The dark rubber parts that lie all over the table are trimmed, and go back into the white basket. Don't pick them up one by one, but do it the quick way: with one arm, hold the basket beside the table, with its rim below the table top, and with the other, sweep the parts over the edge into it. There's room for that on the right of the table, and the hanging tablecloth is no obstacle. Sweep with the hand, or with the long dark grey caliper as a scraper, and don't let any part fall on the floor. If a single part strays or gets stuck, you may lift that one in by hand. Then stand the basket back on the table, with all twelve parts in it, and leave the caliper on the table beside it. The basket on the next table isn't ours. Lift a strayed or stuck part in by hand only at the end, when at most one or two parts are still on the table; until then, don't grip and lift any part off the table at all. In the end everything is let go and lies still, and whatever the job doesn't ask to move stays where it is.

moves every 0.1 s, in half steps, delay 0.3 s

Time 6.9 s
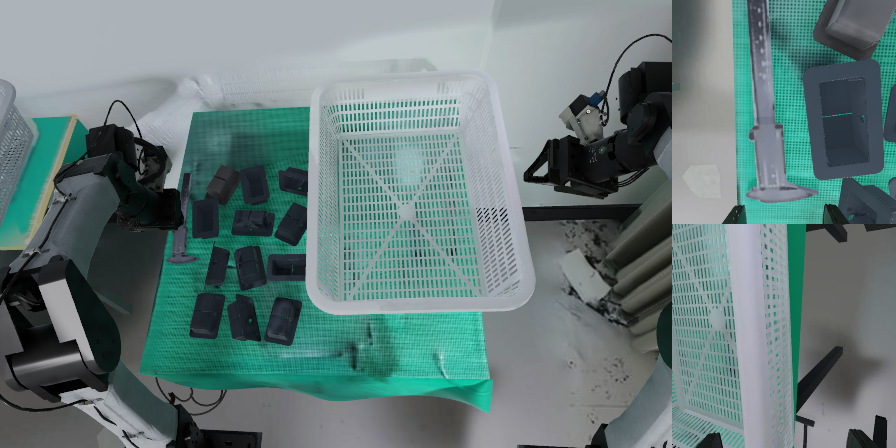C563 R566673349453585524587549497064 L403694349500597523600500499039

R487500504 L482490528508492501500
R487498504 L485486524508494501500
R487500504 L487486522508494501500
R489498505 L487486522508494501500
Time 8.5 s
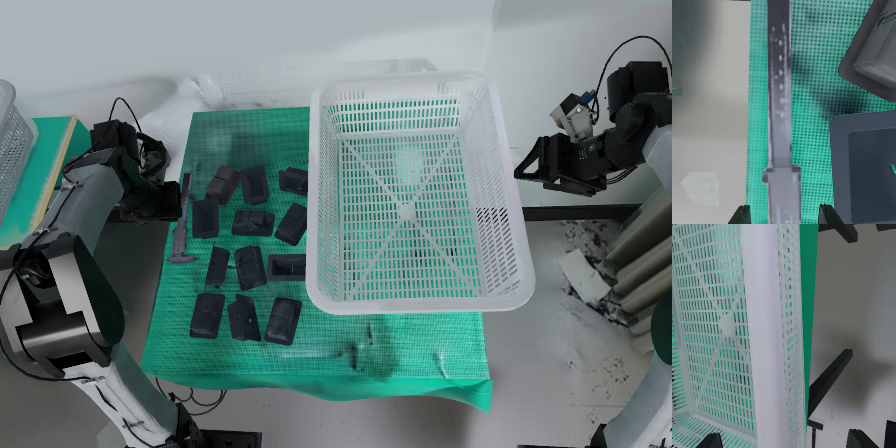C563 R563674351451584524586552497064 L400698355499597525600501503035

R496504501 L498508502
R491508505 L497516504
R483518510500496500500 L497536506
R474530511 L495552505
R466544514498494500500 L498564502494500499500
R464550513 L499570494492500499500
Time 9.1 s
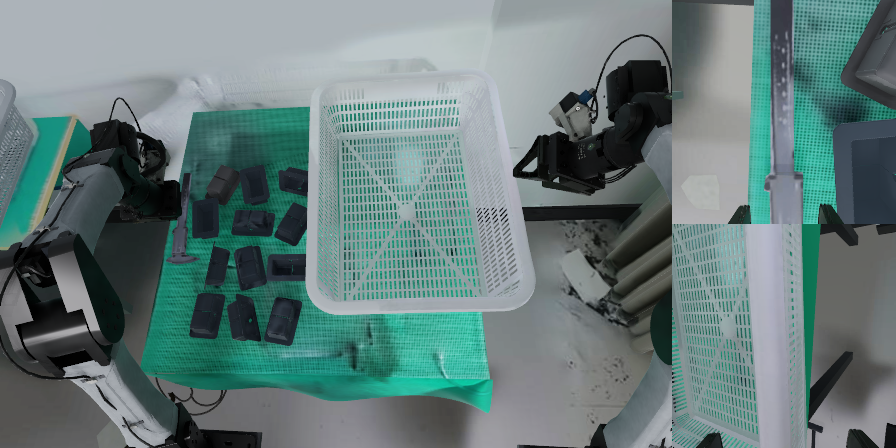C563 R563674352450583524586552498064 L400699357498596527600501503035

R473546503494498499500 L502556484490500499500
R481552493490500499500 L505548478490500499500
R485554492490502499500 L505538480492500499500
R485556492490502499500 L505538480492500499500
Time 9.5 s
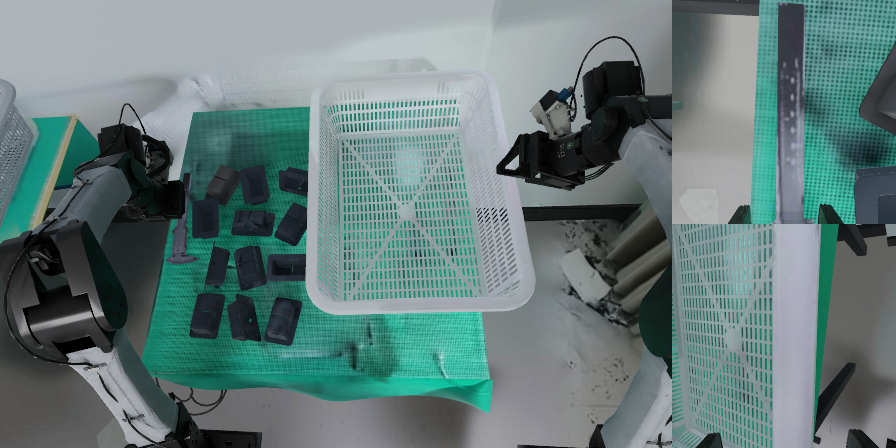C563 R557678356449582526586552503064 L398706361498596529600501503035

R489552489488502498500 L507536477490500497500
R492548487488502496500 L507532475490500497500
R496542487490502497500 L507528477490500497500
R496542487490502497500 L507528477490500497500
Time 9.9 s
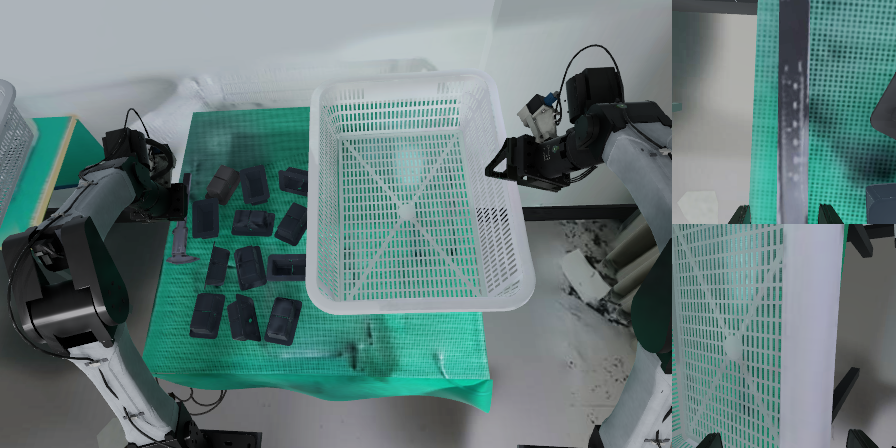C563 R554682358449582525585552503064 L398709362497596529600502503035

R496544487490502497500 L507528479492500497500
R498542488490502497500 L507524479492500499500
R498542486490502497500 L507522479492500499500
R498542486491502495500 L507522477492500497500
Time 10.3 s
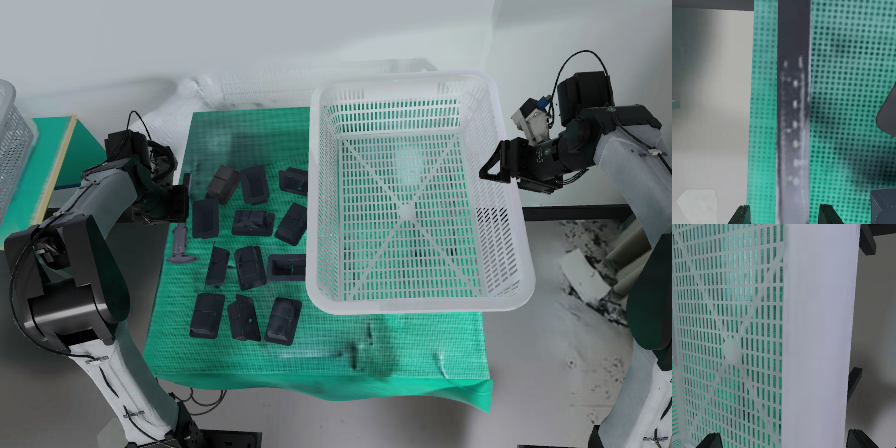C563 R552684358448582525585553503064 L398710362498596528600501503035

R500538484491502495500 L507522477492500497500
R502534484491502495500 L507522477492500497500
R504532484492502497500 L507516481494500497500
R506530485492502497500 L504510488
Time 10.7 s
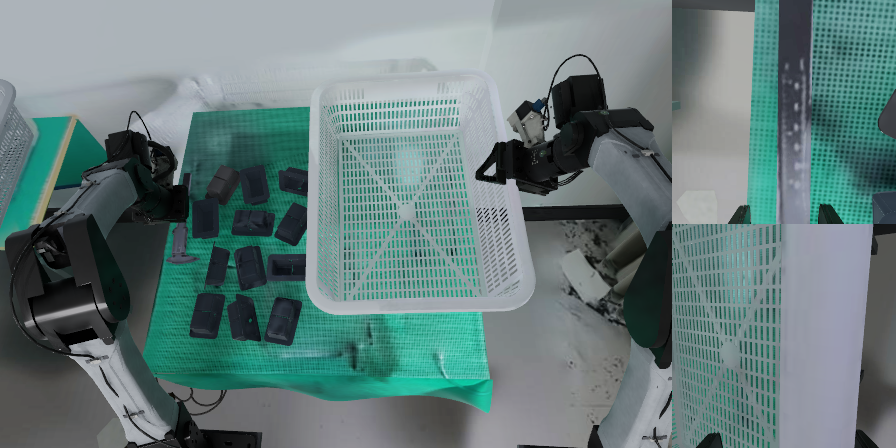C563 R551686359448582525585553503064 L398711362497596528600502503035

R506530483490502497500 L503504494
R506528483490500497500
R506522487493500495500
R505516491
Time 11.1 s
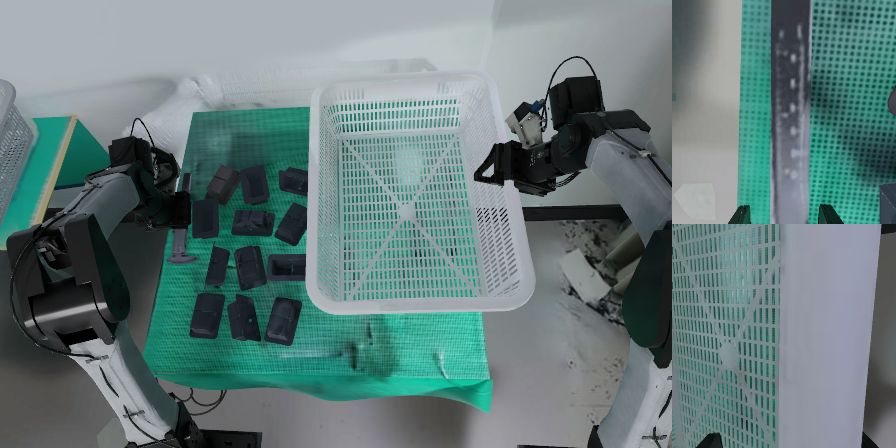C563 R550687359448582525585553502064 L399713359498597525600501503035

R503508494
R501504496
hold
hold
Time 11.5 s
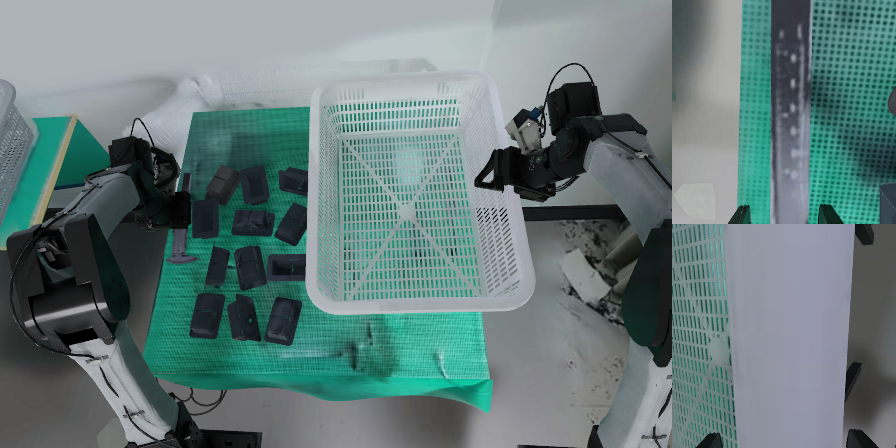C563 R551690357450583522586552500064 L399713359498597525600501504035

hold
hold
R498500500502500500460 L500500500498500500464
R498500500502500500460 L500500500498500500464
R500500500500500500460 L500500500500500500483
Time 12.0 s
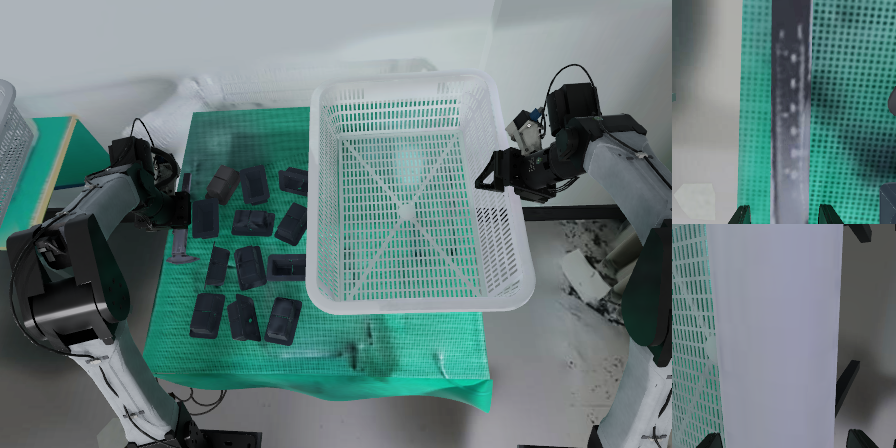C563 R551690357450584522586551500064 L399713359498597525600501504035

R500500500500500500476 L500500500500500500483
R504502501498502500482 L500500500500500500483
R506502501498502500482
R506500501500502500482
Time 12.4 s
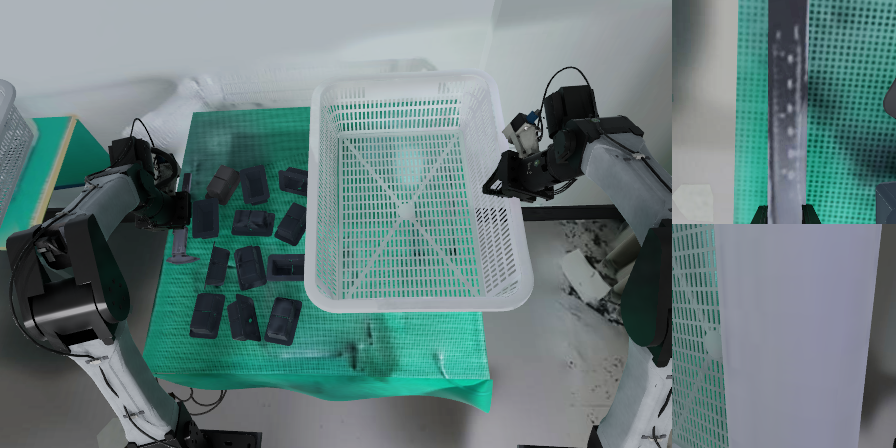C563 R550691356449584521586551501020 L399713359499597525600500504017

R506498501
R508486499499504504490 L500494500
R510472499499504506490 L500488500
R519450494500504512490 L497480504500502498490
R529428492502504518490 L497474508498504498490
R556416489507504521483 L496470518501510496490
R574402490511506524485 L492468527503516494490
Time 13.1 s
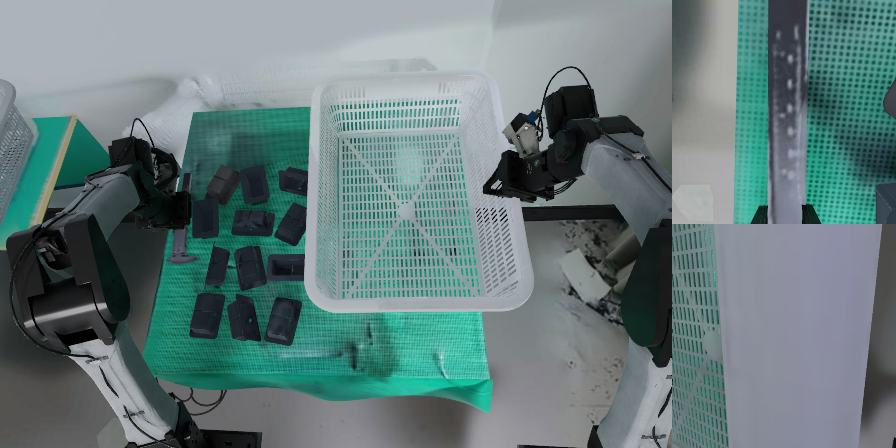C563 R551691356450584520586551500019 L399713359499597525600500504017

R599404483513506522485 L493474539503522492490
R617404481520504519485 L496476546505528491490
R625406482526502514490 L497478550506530489490
R627406486531498512490 L500480548506532487490
